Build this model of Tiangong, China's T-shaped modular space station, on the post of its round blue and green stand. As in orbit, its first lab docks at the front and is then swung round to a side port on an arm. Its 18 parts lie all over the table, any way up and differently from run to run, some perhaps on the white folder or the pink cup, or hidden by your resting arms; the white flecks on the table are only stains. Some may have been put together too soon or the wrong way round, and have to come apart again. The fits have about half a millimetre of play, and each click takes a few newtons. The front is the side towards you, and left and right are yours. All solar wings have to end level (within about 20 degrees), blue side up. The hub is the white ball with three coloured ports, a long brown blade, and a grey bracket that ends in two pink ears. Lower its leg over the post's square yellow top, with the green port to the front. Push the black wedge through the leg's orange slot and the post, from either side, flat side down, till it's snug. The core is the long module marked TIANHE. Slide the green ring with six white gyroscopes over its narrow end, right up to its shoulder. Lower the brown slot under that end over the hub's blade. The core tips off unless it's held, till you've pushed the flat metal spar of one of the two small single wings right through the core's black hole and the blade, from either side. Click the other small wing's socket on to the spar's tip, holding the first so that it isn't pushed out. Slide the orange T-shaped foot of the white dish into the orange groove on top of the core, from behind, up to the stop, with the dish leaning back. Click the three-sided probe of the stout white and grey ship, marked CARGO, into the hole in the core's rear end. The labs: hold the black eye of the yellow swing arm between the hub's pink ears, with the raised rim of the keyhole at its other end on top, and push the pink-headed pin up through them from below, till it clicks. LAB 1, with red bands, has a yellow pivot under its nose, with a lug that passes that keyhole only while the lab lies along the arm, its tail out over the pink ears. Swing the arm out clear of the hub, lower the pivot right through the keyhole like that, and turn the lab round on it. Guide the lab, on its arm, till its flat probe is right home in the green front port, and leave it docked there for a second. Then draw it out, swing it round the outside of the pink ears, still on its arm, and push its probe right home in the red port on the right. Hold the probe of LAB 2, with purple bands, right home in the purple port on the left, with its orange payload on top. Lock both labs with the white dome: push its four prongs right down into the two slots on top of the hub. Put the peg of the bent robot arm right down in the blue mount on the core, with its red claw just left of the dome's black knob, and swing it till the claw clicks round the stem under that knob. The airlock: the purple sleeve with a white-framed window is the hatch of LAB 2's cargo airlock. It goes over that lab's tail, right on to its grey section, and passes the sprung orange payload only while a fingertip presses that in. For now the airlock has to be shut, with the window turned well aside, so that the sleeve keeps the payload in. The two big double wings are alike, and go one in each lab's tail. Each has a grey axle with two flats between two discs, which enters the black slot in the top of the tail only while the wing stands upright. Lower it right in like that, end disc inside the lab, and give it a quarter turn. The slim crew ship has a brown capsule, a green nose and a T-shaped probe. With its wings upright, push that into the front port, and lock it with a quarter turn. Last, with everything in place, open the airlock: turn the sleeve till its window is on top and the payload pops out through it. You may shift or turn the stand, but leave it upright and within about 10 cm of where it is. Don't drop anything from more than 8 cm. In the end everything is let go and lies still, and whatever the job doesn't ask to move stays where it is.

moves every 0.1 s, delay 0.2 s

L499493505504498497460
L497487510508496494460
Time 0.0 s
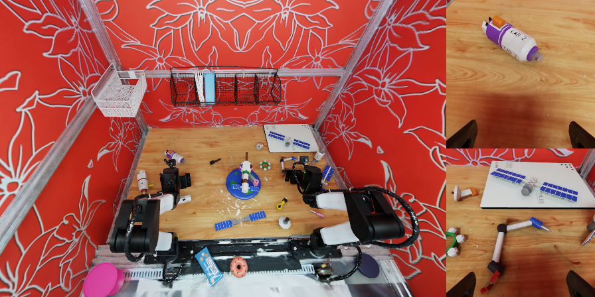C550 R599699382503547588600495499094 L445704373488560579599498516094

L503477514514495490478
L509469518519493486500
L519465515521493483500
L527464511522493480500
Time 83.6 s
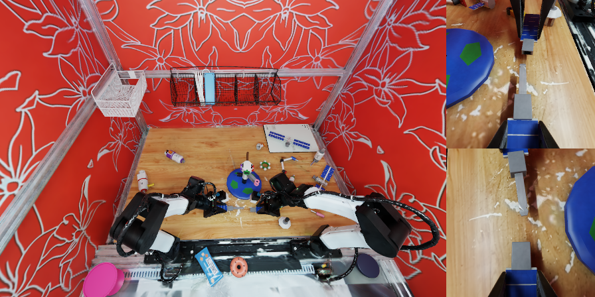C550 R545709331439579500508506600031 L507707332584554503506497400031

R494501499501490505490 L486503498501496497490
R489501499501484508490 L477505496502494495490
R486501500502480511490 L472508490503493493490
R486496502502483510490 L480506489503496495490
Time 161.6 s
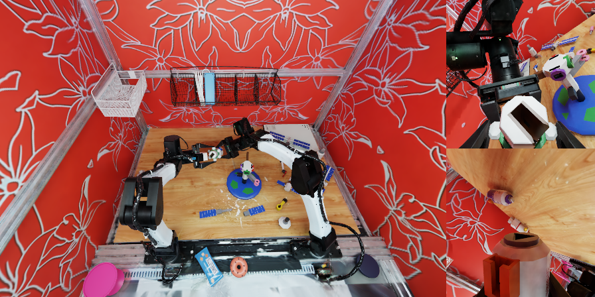C550 R496678390418557503538558428048 L495663378596511524511566425066

R487491481499492504490 L505518514498494503490
R487491481499492504490 L505518514498494503490
R486491480499491504490 L506520516498494504490
R486491479499491505490 L506521517497493504490
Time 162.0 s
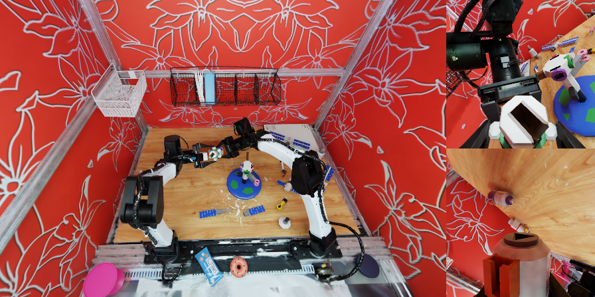C550 R496678391418557504538558428048 L495663378597510523511566426066

R485490479498490505490 L506521517497493504490
R484490477498490505490 L505521515496492505490
R483489476498489506490 L505520514496492505490
R483489476498489506490 L504520514496492505490
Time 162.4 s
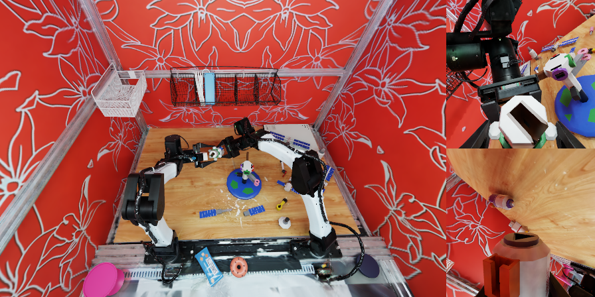C550 R497679392419558505537558428048 L495664379597509522511567427066

R483489476498489506490 L504520514496492505490
R483489476498489506490 L504520514496492505490
R483489476498489506490 L504520514496491505490
R483489476498489506490 L504520514496491505490
R483489476498489506490 L504520514496491505490
R483489476498489506490 L501512510497491506490
R483489476498489506490 L498505506498491507490
R483489476498489506490 L499504506499492505490
R483489476498489506490 L500504507501493503490
R484490478498490505490 L501505508501496500490
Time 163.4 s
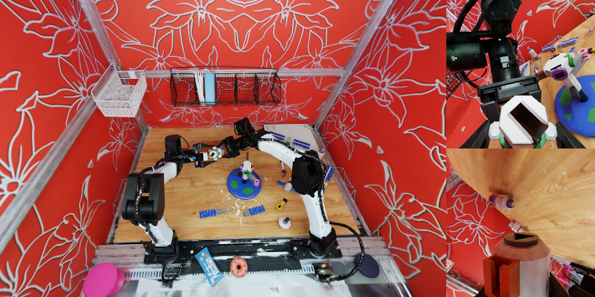C550 R497678392419558505537558428048 L495664379597510522510567426066

R484490478498490505490 L502506508499498499490
R484491477498490505490 L502507507496498500490
R484491477498490505490 L502509506493497502490
R484491477498490505490 L502509505493495505490
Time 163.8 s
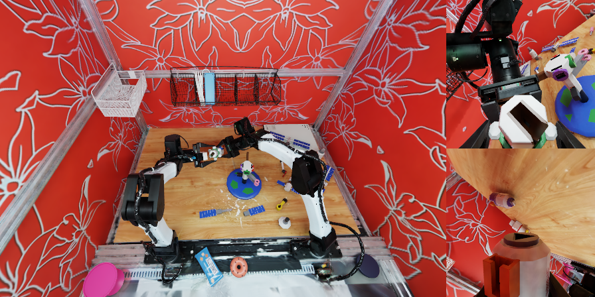C550 R497678392418558505537559428048 L495663379597509522511567427066

R484491477498490505490 L503509505493493507490
R484491477499490505490 L502509505497492507490
R484491477499489505490 L502508505500491506490
R485491478499490505490 L502508507500493504490
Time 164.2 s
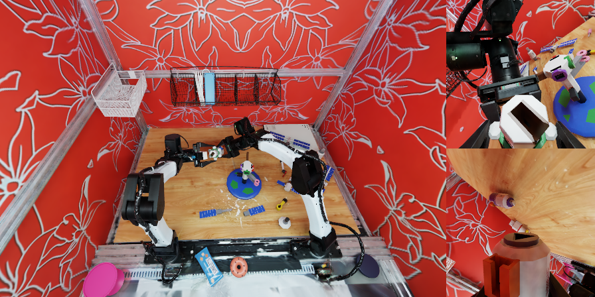C550 R497678391418558505537558427048 L495663379597510521510565425066

R485492478499490504490 L501508508500495502490
R485492478499490504490 L501508507500495502490
R485492478499490504490 L501509507500495502490
R485492478499490504490 L501509508500494502490
R485492478499490504490 L501509508500494502490
R485492478499490504490 L501509508500494502490
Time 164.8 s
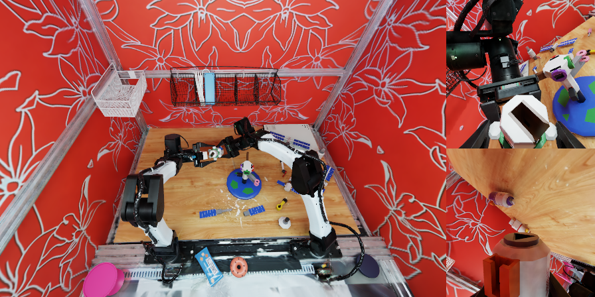C550 R497678391418557504537558428048 L495663379597510522510565425066

R485492478499490504490 L501509508500494503490
R485492478499490504490 L501509508500494503490
R485492478499490504490 L501509508500494503490
R485492479499490504490 L503511509499494503490
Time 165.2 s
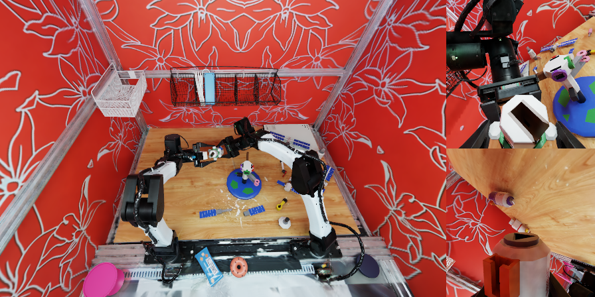C550 R497678391418557504537558428048 L495663379597510522510565425066

R485492479499490504490 L505513510499494504490
R485492479499490504490 L505514512499494504490
R485492478499490504490 L506516514498494504490
R485492479499490504490 L506518516498493505490
R485492478499490504490 L506519518498493505490
R485492477499490504490 L506519517498493505490
R484491477499490505490 L505519516498492505490
R483491476499489505490 L505518515498492505490
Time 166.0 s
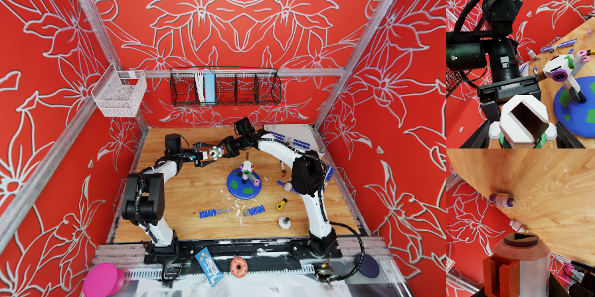C550 R497678392419558505537558427048 L495663379597509521510565425066

R483491475498489505490 L505518514497492506490
R483491475499489505490 L504518514497491506490
R483491475499489505490 L505518514497491506490
R483491475498489505490 L505518514497491505490
R483491475498489505490 L504518514497491505490
R483491475498489505490 L503516513497491505490
R483491475498489505490 L502514512497492505490
R483491475498489505490 L501512511498492505490
R483491475498489505490 L501510509498492505490
R483491475498489505490 L501509508498492504490
R482491475498489505490 L500507506498493504490
R483491475498489505490 L500505505498493504490
R483491475498489505490 L499503503498493503490
R483491475499489505490 L499501502498494503490
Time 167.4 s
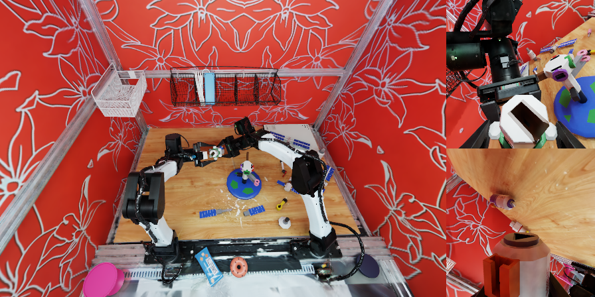C550 R497678392419558506537558427048 L495663379597509520509566425066

R483491476499489505490 L498500501499494503490
R483491476499489505490 L498500501499494503490
R483492477499490504490 L498501503500494503490
R484492477499490504490 L499502503500494503490
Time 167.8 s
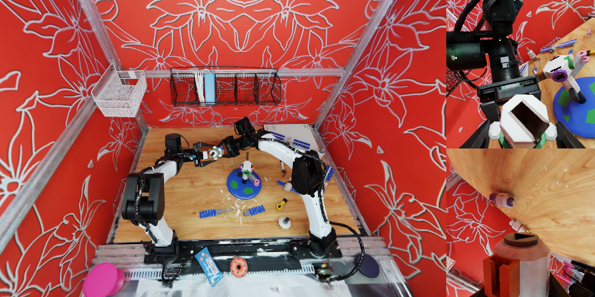C550 R497678392418557504537558427048 L495663379597510521510565425066

R485492478499490504490 L499502504500494503490
R484492478499490504490 L499502504500494503490
R485492478499490504490 L499502504500494503490
R485492478499490504490 L499502504500494502490
R485492478500490504490 L499502504500494502490
R485493478500490504490 L501505505500494503490
R485493478500490504490 L502507507500494503490
R485493478500490504490 L503508508499494503490
R485493478499490504490 L504510510499494503490
R485493478499490504490 L504512511499494503490
R485493478500490504490 L504513512499494503490
R485493478499490504490 L505515514499494504490
R485493478499490504490 L505517516499494504490
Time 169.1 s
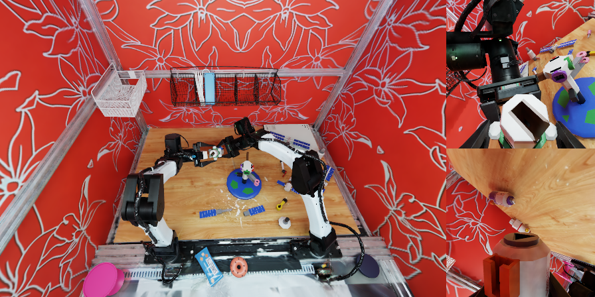C550 R497678391418557504537558427048 L495663379597510521510565424066

R484493478499490504490 L505518517499493504490
R484492477499490504490 L505518516499493504490
R483492476499489504490 L505517515498492505490
R483492475499489505490 L505517514498492505490
